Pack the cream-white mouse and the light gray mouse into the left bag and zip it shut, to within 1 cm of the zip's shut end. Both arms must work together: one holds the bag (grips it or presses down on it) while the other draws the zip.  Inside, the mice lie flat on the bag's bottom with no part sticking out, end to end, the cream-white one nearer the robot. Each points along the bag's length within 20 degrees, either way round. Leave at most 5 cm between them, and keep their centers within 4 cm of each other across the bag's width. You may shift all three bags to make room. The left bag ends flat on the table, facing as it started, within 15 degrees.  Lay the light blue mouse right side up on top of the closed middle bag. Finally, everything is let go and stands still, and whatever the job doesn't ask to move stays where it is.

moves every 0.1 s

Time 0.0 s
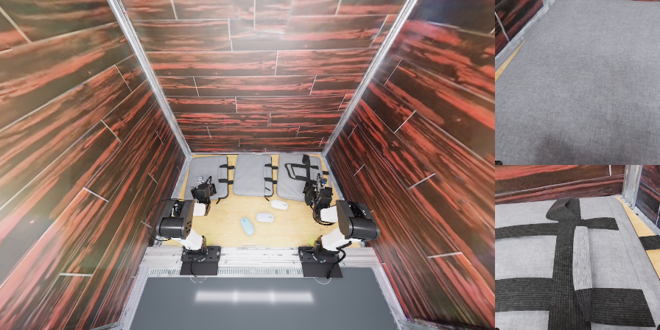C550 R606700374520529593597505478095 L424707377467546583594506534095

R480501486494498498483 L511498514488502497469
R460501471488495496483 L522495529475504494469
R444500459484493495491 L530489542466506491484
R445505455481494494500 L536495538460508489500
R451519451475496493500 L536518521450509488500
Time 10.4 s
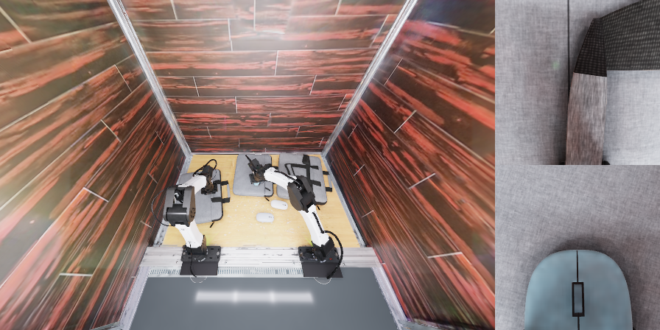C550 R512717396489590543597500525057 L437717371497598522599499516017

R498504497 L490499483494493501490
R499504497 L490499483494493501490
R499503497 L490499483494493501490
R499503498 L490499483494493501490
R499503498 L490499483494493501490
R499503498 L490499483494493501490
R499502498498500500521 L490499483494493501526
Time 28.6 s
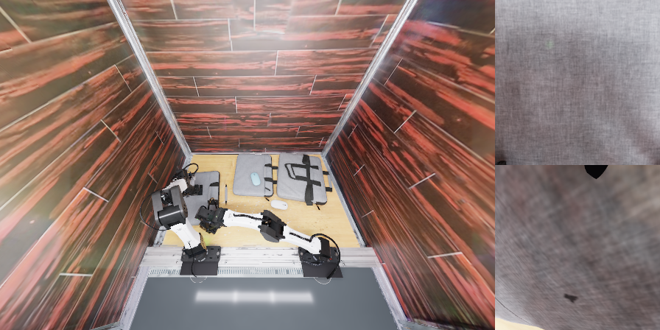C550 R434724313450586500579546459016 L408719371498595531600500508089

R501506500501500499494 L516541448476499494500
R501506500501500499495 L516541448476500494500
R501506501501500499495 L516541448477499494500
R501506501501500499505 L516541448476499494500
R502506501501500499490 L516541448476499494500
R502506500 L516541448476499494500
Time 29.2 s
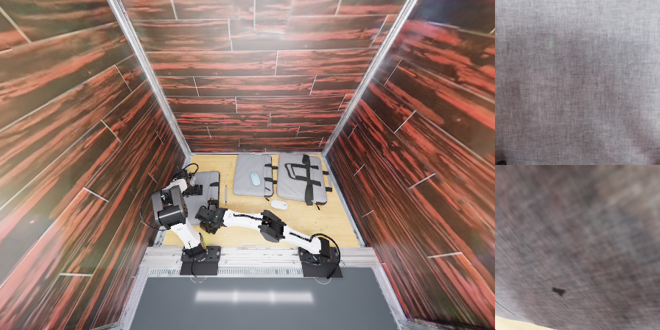C550 R434724312450587499579545458013 L408719371498595531600500508089

R502506502502500499487 L516541448476499494500
R501507502502500499488 L517541448476499494500
R511505501503499495488 L517541448476499494500
R520503499503498491490 L516541448476499494500
R528505498506490487490 L516541448476499494500
R533506498510483485490 L516541448476499494500
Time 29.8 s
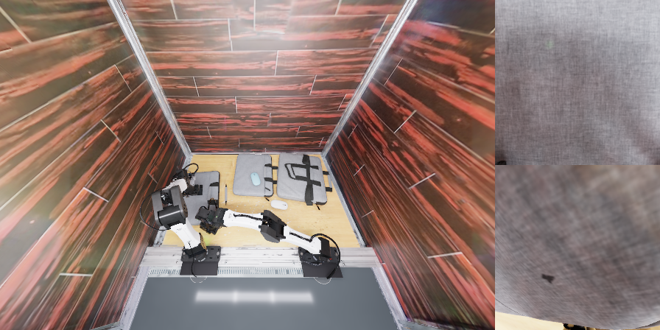C550 R435724311451587498581544461011 L408719371498595531600500508089

R536507501513477484490 L517541448476499494500
R538506502514474483490 L516542448476499494500
R540506504515472482490 L516541448476499494500
R541506505516472483490 L516541448476499494500
R541506508516471483490 L517541448476499494500
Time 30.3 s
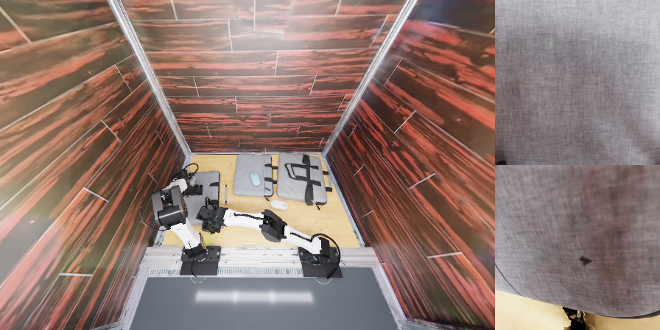C550 R440724311458591497590542493011 L408719371498595531600500508089

R542506510517471484490 L516541448476499494500
R540505512517471485491 L516541448476499494500
R540505515517472485491 L516541448476499494500
R538505517517472486491 L517541448476499494500
R537505518516471486491 L517541448476499494500
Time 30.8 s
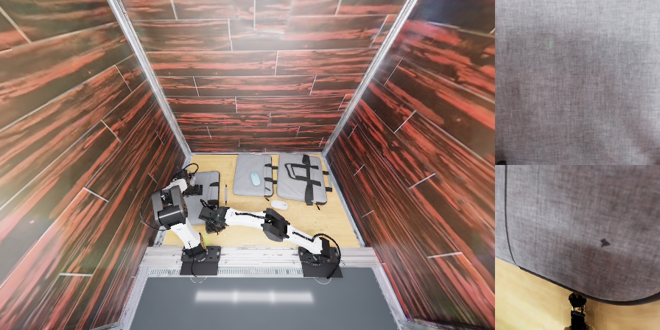C550 R446724311463593497588536531010 L408719371498595531600500508089

R538505521516471486491 L516541448476499494500
R538505523516472486491 L516541448476499494500
R539504527517472487491 L516541448476499494500
R539504531517473487491 L517541448476499494500
R538504536517473487492 L516541448476499494500
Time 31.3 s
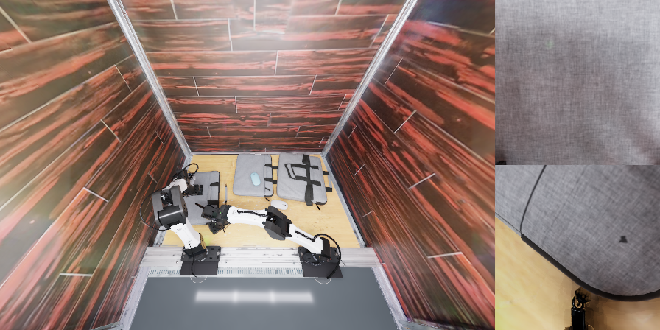C550 R451724313467594497571527566010 L408719371498595531600500508089

R535503540518474488492 L516541448476499494500
R534503543518474489492 L516541448476499494500
R532503547518475490492 L517541448476499494500
R529502550519475491492 L517541448476499494500
R525502553519476493492 L516541448476499494500
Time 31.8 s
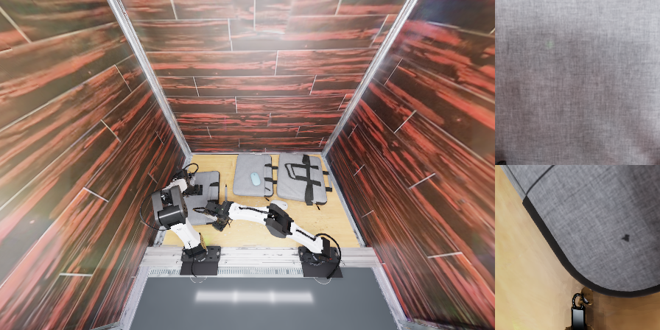C550 R456723317472596496542516590009 L408719371498595531600500508089

R521501555520476495492 L516541448476499494500
R516500556521476497492 L516541448476499494500
R510499556521476499493 L516541448476499494500
R506499555522476500493 L516541448476499494500
R500498555522477502493 L517541448476499494500
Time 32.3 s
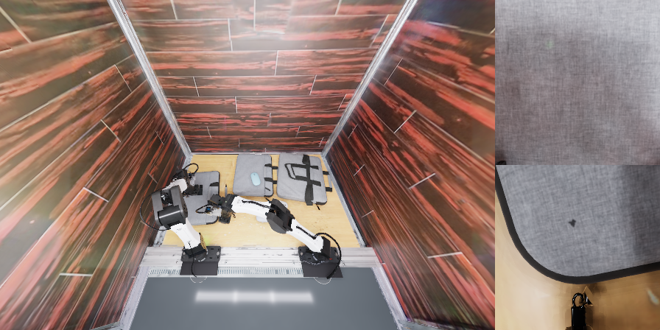C550 R461723328474597500511503599008 L408719371498595531600500508089

R495497553521478503493 L517541448476499494500
R491495557518484505493 L516541448476499494500
R489493563517490506493 L516541448476499494500
R488491568516496509493 L516542448476499494500
R489489569516499511493 L517541448476499494500
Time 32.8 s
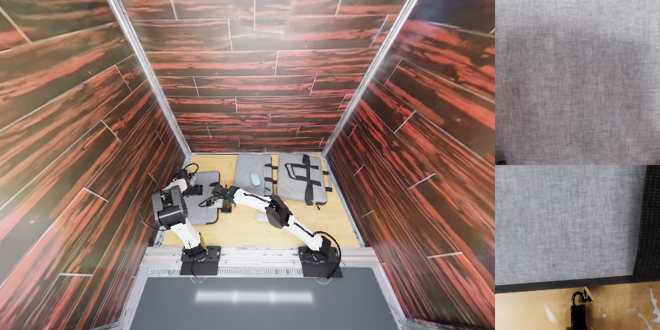C550 R459723344468595506496492600008 L408719371498595531600500508089

R491488570516500513493 L516541448476499494500
R491488573517502514493 L516541448476499494500
R492490571517503514493 L516541448476499494500
R493493568516504513493 L517541448476499494500
R494496559515503510493 L516541448476499494500
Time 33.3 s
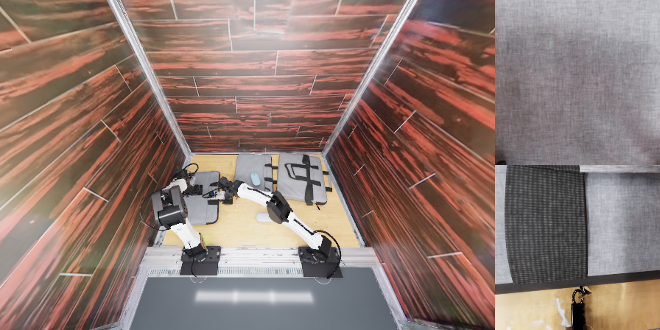C550 R457723358457590511497486599008 L408719371498595531600500508089

R496499553514503509493 L516541448476499494500
R497499544513503506493 L516541448476499494500
R497500537513503505493 L517541448476499494500
R498500532512503504493 L516541448476499494500
R498500530511503503493 L516542448476499494500
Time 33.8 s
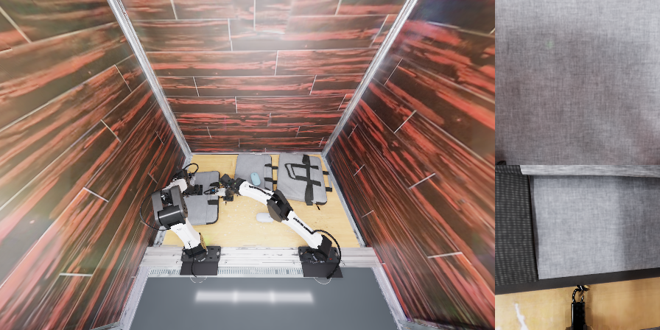C550 R457723363453587514498484599009 L408719371498595531600500508089

R498500529511502503493 L516541448476499494500
R499500527511502502493 L517541448476499494500
R499500527511502502493 L517541448476499494500
R499500527511502502493 L516541448476499494500
R499500527511502502493 L516541448476499494500
R504500511505501501493 L516541448476499494500
R509500495500500500493 L516541448476499494500
R509501496 L516541448476499494500
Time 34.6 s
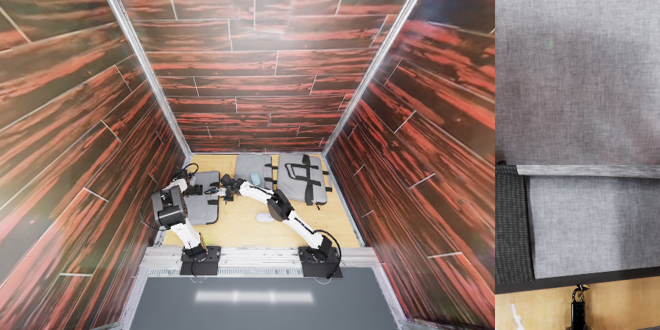C550 R457723364451586515499482598009 L408719371498595531600500508089

R509501498 L517541448476499494500
R510499500499500497535 L516541448476499494500
R510497500499500497535 L516541448476499494500
R507490501500500497524 L516541448476499494500
R503482503 L517542448476499494500
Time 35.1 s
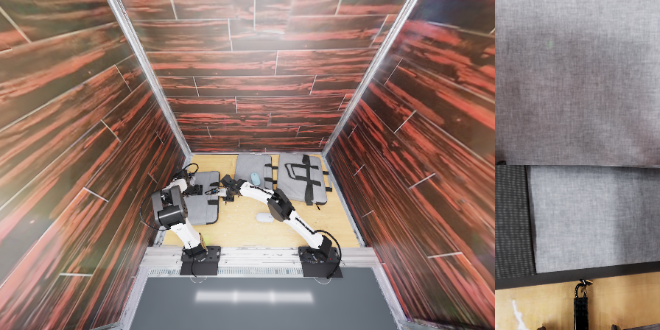C550 R458724363452587514499483599042 L408719371498595531600500508089

R505459503 L517541448476499494500
R506436503 L516541448476499494500
R500436485 L516541447476499494500
R494446466 L516541448476499494500
R490463449499504505540 L517541448476499494500
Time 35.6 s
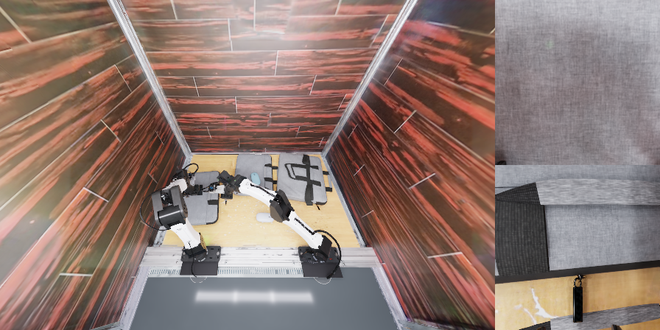C550 R456713359455588514498484599051 L408719371498595531600500508089

R484461441499508513540 L517541448476499494500
R482453453501513525521 L516541448476499494500
R472440476504517536500 L516541448476499494500
R469437490504520545500 L516542448476499494500
R468437494502522550500 L517542448476499494500
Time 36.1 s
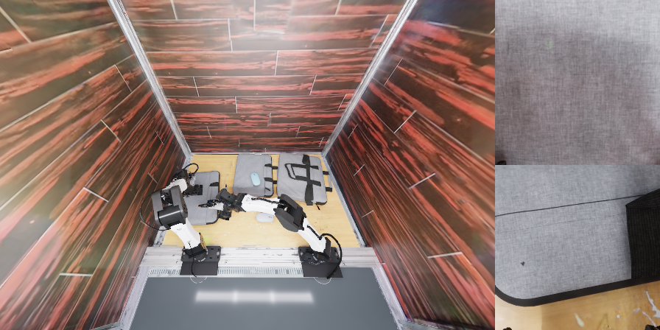C550 R456715336443581516512489599081 L408719371498595531600500508089

R470440495501520548500 L517541448476499494500
R468436492501516547500 L516541448476499494500
R469432496501512542500 L516541447476499494500
R475431501502510536500 L516541448476499494500
R480433508502508528500 L517541448476499494500
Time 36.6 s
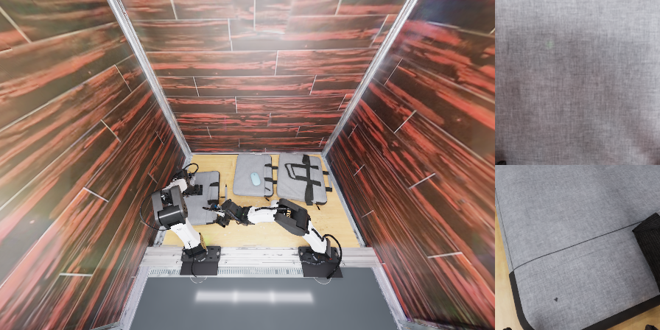C550 R451714331423559524529499596081 L408719371498595531600500508089

R485438509503506522500 L517541448476499494500
R489444508503504517500 L516542448476499494500
R493450506503503513500 L516541448476499494500
R495454505503502511500 L516541448476499494500
R495456505503502511500 L517541448476499494500
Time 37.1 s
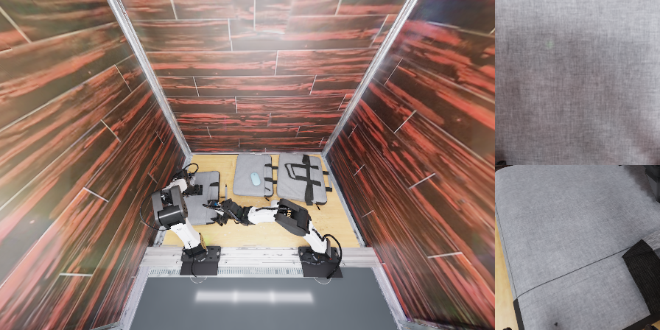C550 R448708332419552527532501595081 L408719371498595531600500508089

R495460504503502510500 L516541448476499494500
R497472503503501507500 L516541448476499494500
R499488502501501503500 L516541448476499494500
L517541448476499494500
R502506500 L517541448476499494500
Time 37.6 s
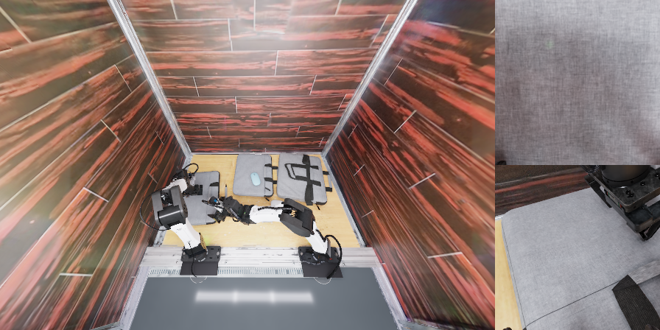C550 R447698333415543530533501594081 L408719371498595531600500508089

R502506500 L516541448476499494500
R501506500 L516541448476499494500
R501505500 L516541448476499494500
R501504500 L517541448476499494500
R501504500 L516541448476499494500
R501504500 L516541448476499494500
R501504500 L516541448476499494500
R501504500 L517541448476499494500
R500504500 L516541448476499494500
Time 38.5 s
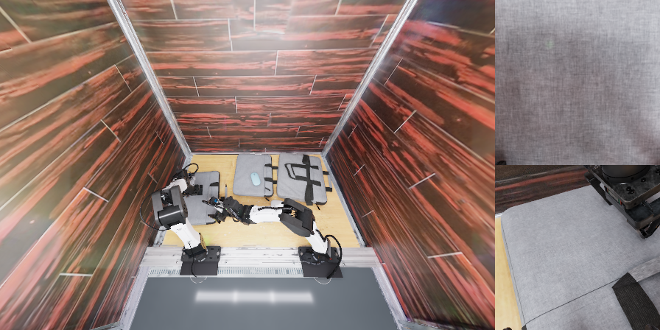C550 R447698333415544530533501594081 L408719371498595531600500508089

R500503500 L516541448476499494500
R500503500 L516541448476499494500
R500502500 L517541448476499494500
R500502500 L517541448476499494500
L516541448476499494500
R488515504 L516541448476499494500
R477528508 L516541448476499494500
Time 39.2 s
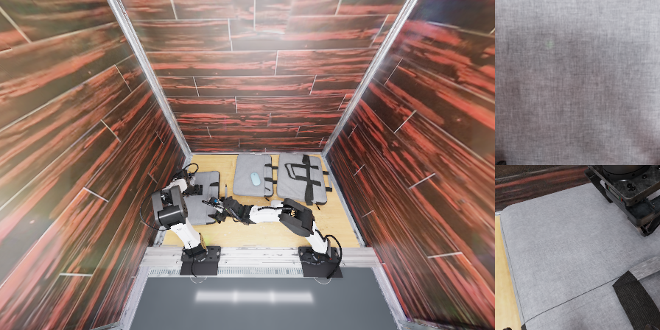C550 R446701333416545529533501594081 L408719371498595531600500508089

R468539511 L513534458480499495500
R465542512 L510527467484499496500
R473528509501500503500 L508520475488500497500
R479513507502500505500 L505512483492500498500
R485501505502500506500 L503504491496500499500
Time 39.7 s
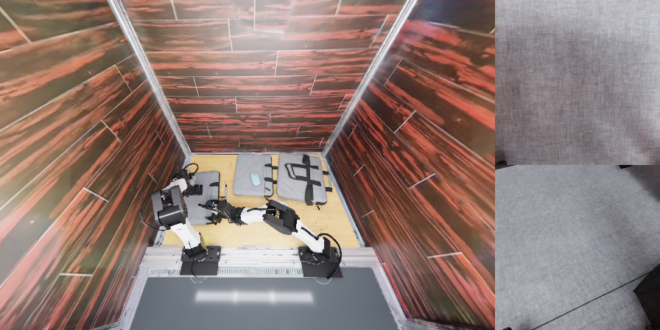C550 R438717337417548529534501594081 L408718371498595531600500508089

R488500504502499505500 L501497498499500500500
R496516500500499499500 L503479497499502500500
R504532498498499494500 L505462497498504500500
R517561493495500485500 L512462495497513501460
R529587489492500478500 L519466494497521501460
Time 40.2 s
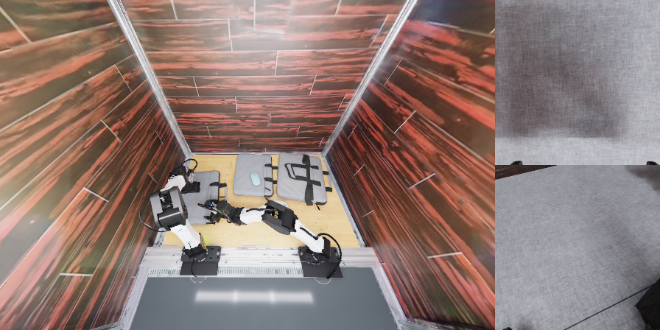C550 R436716337415544530534500594081 L408710372498595530600501503061

R548618482489500468500 L529482488494530500460
R567647475485500458500 L537494486492536499480
R568644475485500457500 L540498487493540499490
R567640475484500457500 L539499489495542498500
R567638475484500456500 L538500490496543498500
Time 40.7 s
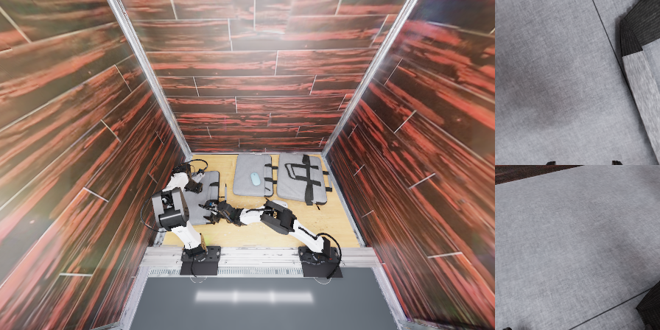C550 R435718338414541531534500594081 L419708370509597522592501461031

R568639475484500456500 L538501490497543497500
R568639474484500456500 L539502490497544496500
R568639475484500456500 L539503489498544494500
R568638475484500456500 L539503489499544493500
R567638475484500456500 L539502489500544493500
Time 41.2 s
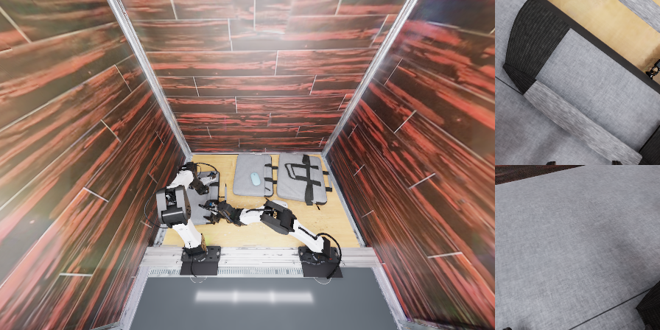C550 R435718338414541531534500594081 L432709368521597514560498420031

R568638475484500456500 L540501489501544492500
R568639475484500456500 L540501489502543491500
R568639474484500456500 L536501488503539490500
R567638475484500456500 L533501487502534490500
R567638475484500456500 L527499489502527492500
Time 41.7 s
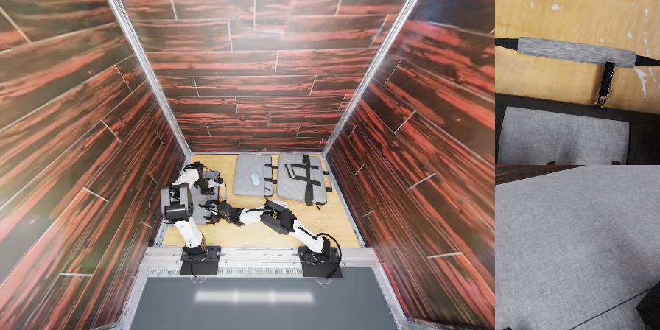C550 R435718338414541531534500594081 L443710367532594506517500402031

R567638475484500456500 L522499490501521493500
R568640474484500455500 L516498491499513494500
R568640474484500455500 L512498491498508495500
R568639474484500455500 L510499491497505496500
R568640474484500455500 L509499491497503497500
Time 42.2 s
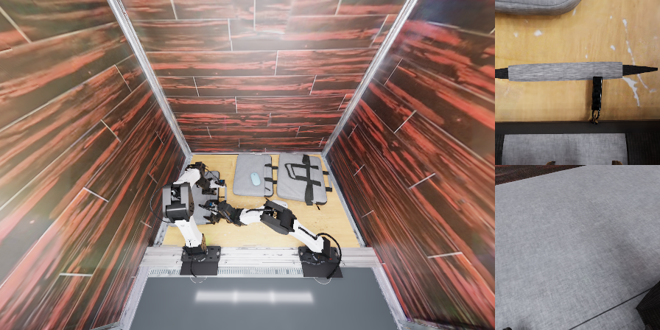C550 R435718338414541531534500594081 L446710367536593505505503400031

R568639475484500455500 L509499491496502497500
R568639475484500455500 L509499491496502497500
R568640475484500455500 L507499492496502497500
R568639474484500455500 L504499494497501498500
R568640474484500455500 L502500497
